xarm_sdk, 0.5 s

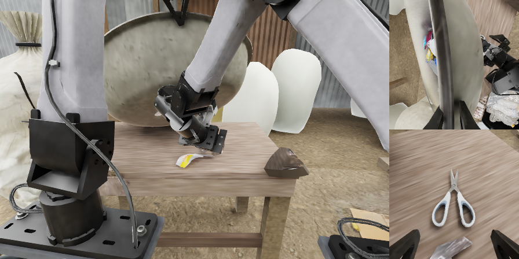R 384 72 43, 74 -26 -62, -33 -94 1, 88. L 377 150 385, 40 -10 -91, -89 -29 -36, 17. Camera -181 24 299, 93 15 -35, 16 -99 0
right.set_servo_cartesian([384.2, 72.5, 42.7, 179.0, -51.6, -18.4])
right.set_gripper_position(813)
left.set_servo_cartesian([377.4, 149.5, 385.3, -158.3, -12.1, -76.5])
left.set_gripper_position(156)

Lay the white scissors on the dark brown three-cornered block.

right.set_servo_cartesian([382.1, 70.0, 40.0, 178.3, -51.5, -17.5])
right.set_gripper_position(803)
left.set_gripper_position(10)
